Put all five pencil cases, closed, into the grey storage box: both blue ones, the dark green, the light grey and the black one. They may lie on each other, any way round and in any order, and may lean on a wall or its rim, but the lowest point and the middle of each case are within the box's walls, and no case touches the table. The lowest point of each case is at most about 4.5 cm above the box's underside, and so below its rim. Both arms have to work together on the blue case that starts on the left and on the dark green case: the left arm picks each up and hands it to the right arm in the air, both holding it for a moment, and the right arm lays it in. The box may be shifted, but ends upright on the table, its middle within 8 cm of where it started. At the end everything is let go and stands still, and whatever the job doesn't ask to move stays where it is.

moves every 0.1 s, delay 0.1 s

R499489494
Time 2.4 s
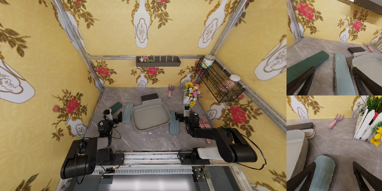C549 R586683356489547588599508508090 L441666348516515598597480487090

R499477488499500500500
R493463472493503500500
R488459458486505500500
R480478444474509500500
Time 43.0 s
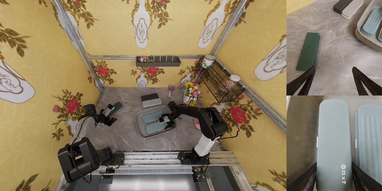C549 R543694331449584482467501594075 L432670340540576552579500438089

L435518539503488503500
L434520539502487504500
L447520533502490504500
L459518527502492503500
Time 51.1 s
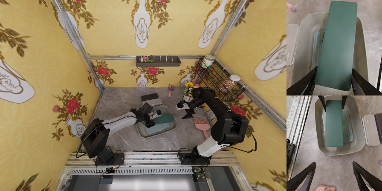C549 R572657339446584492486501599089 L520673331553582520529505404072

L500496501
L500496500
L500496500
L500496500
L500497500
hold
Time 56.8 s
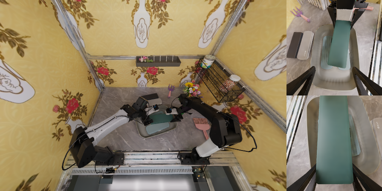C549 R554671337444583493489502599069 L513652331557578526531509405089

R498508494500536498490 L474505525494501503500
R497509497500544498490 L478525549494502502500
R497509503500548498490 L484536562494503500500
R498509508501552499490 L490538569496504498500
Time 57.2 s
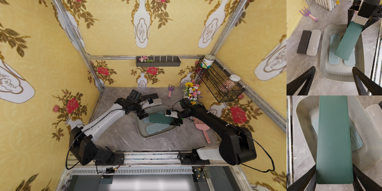C549 R554672331448585509520502598069 L504649342556579526534507406089

R499510510501554499490 L494533572499505495500
R501510510502555499490 L497529574501505493500
R503509511503557499490 L497529575502505493500
R504509512504557499490 L496531575501504493500
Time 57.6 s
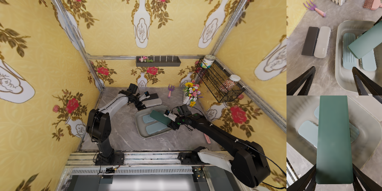C549 R553675328461588529561501579069 L500660367558578524534504406089

R506510511504558499490 L495534574500504493500
R508513512505551499490 L495535570499504493500
R509518511506544499490 L494537564497504494500
R510524512505532499490 L495535546495504495500
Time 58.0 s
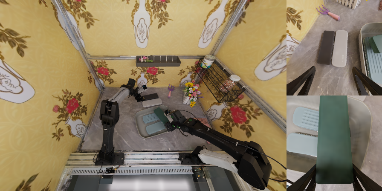C549 R552678326481589542589498545069 L498667395563572528534507406089

R508526511505521500490 L496532531493503496500
R505522512506513501490 L498527507491503498500
R501519512507507502490 L499521496491503499500
R499512511506505501490 L499520488491502500500
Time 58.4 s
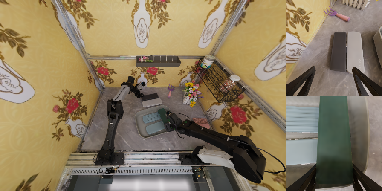C549 R555685327491589544596496527069 L497672409566569529534507406089

R499509509505503500490 L499520490492502500500
R501507507504502499490 L499521492493502500500
R501506505503502499490 L499521492493502500500
R501506505503502499490 L499519494494501500500
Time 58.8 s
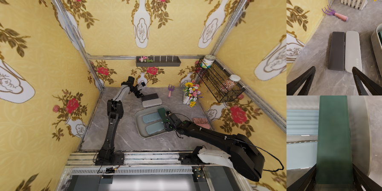C549 R554686328491588546597497525069 L497672407566570526532504405089

R502506505503502499490 L499514496496500500500
R502505504503502499490 L498506499
R502504502 L498502500
R501503501
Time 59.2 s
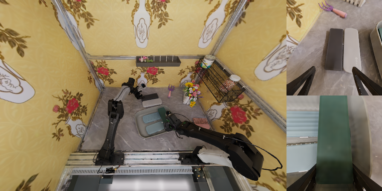C549 R554687329492587549597496524069 L497676406566571523532501405089

hold
hold
R501501498
R501501498
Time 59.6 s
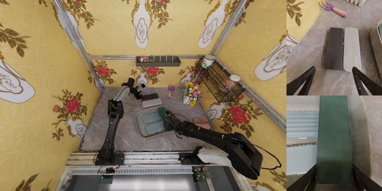C549 R554688330492587550597495523069 L497677406566571522532500405089

R501501498 L501498501
R501501498 L501498501
R501501498 L501498500
R501501498 L501496501
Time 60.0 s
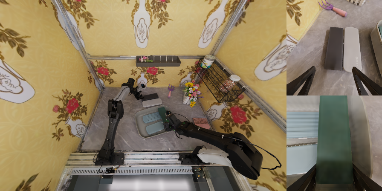C549 R554688330492587550597495523069 L497677406566571522532500405089

R501501498 L501497500
R501501498 L501496500
L501496500
R501500498499499500514 L509502503
R501500498499499500510 L517508505501501499500
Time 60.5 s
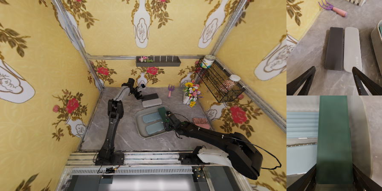C549 R554688330492586550597495523069 L497677406566571522532500405089

R501501498499499500509 L518519507
R498498501 L519531507
R498497502 L513537504
R498497502 L507537503
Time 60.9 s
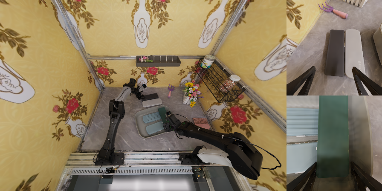C549 R555689329494587548597494523079 L501680408568570524531502405089

R498497502 L502533502
R497497502 L501529502
R498497502 L501522502
R498498502 L501518501
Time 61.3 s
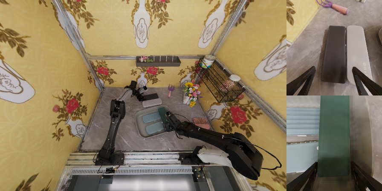C549 R554688328493587548597495524079 L502686408568570523531501405089

R499498502 L501514501
R499498502 L500514500
R499498502 L500515499
R499498502 L500515499
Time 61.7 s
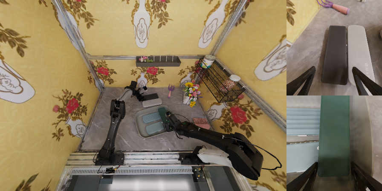C549 R554688328492587548597495524079 L502687408568569524531502405089

R499498502 L500514499
R499498502 L499511499
R499498502 L499505499
R499499502
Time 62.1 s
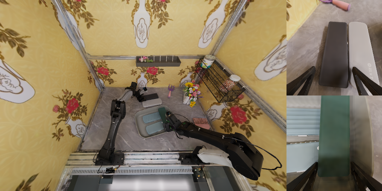C549 R554688328492587548597495524079 L502691408568570522531500405089

R499498502 L500498501
R499499502 L500497501
R499499502 L500496501
R499499502 L500496501
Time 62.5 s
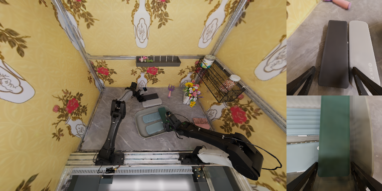C549 R554688328492587548597495524079 L502691408567571522532500405089

R499499501 L500496501
L501496501
L500496501
L500496501
L501496500
R499486501 L501497500501500500460
R498473500 L500497501501500500460
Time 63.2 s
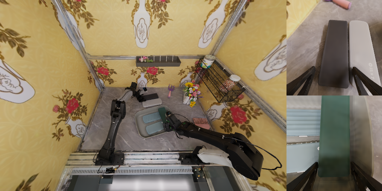C549 R554688329492587548597496524079 L502691408567571522532500405080

R508457499 L500497501501500500460
R521451495 L501497500501500500460
R549461490496500496512 L501497500501500500460
R569474486494499494512 L501497500501500500460
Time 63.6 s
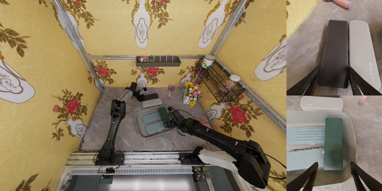C549 R555672332489583554598499522081 L502691408567571522532500405068

R579490482492497493507 L501497500
R574497481491494494500 L500497500
R553504482491490496500 L500483502
R534507484492488498500 L499470503
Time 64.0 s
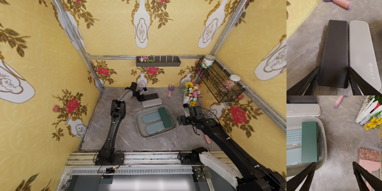C549 R583663332498584555599495512089 L502691408567571523532500405068

R510506488494487500500 L496451493
R498504492496488501500 L494442482
R492502494497491501500 L490444457
R493502495498494501500 L489436444
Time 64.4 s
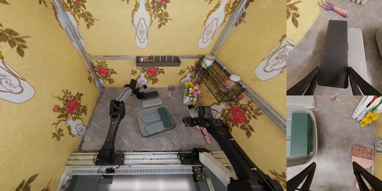C549 R590665330496586551598494519089 L501680406566571523532501405068

R494502496498496501500 L491434434501499499490
R495502496498497502500 L494436433504499498490
R496502496498498502500 L496451429504498497490
R497501497 L497464428504498497490
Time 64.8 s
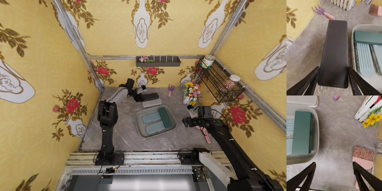C549 R589665329493586550597495523089 L497661382565573522533499405068

R498501498 L496481426503497498490
L497490426503496498490
L498508434503496498490
L499522443503496497490
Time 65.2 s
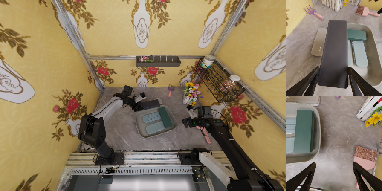C549 R588665328492587549597496524090 L496656354565573522534499406068

L500531469503496498490
L501532489503497498490
L503515508505497497490
L504502512506498497490
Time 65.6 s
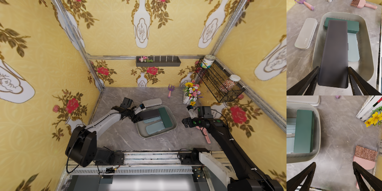C549 R588665328492587549597496524090 L495668339564574522535497407068

L504496512505499497490
L503497509503499498490
L502498506
L502499505
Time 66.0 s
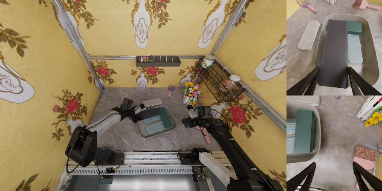C549 R588665328492587549597496524090 L495667341565572526537501407068

L501500504
L501501503
L501501502
hold
